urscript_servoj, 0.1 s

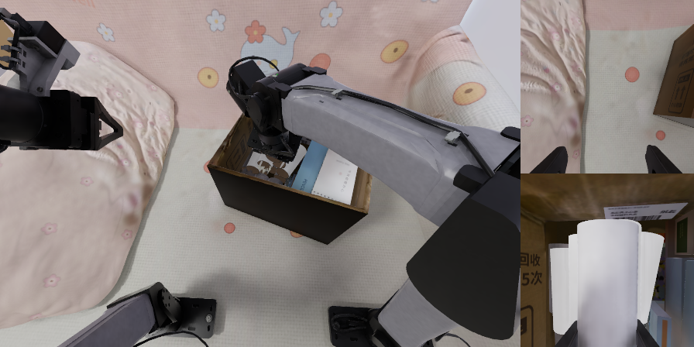R joints 38 109 93 -59 19 56, 359 -1 143, 38 -10 -92, -34 -94 -4, 38. L joints 25 72 92 -80 17 21, 261 291 312, 54 -5 -84, -2 -100 5, 62. Camera 50 19 565, 49 4 -87, 5 -100 -1
servoj([0.6680, 1.8968, 1.6309, -1.0365, 0.3349, 0.9757]) # right
rq_move(149) # right
servoj([0.4315, 1.2511, 1.6002, -1.4001, 0.2943, 0.3629]) # left
rq_move(84) # left

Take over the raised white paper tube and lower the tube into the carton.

servoj([0.6665, 1.9327, 1.6151, -1.0293, 0.3638, 0.9860]) # right
rq_move(159) # right
servoj([0.4430, 1.2507, 1.6022, -1.4218, 0.2392, 0.3851]) # left
rq_move(83) # left
